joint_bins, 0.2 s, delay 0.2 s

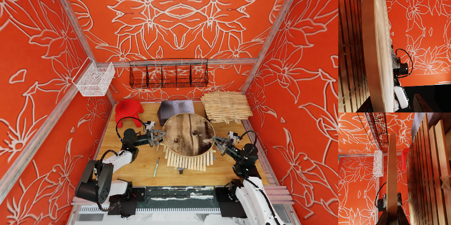R joints -5 30 12 16 -50 89, 236 -195 226, 71 71 -2, -4 0 -100, 9. L joints -14 74 24 54 66 -91, 251 86 240, 18 -98 4, -5 3 100, 47. Camera -159 35 909, 66 2 -75, 0 -100 -3

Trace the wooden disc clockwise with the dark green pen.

129 128 129 126 129 127 0 146 112 117 119 145 128 173
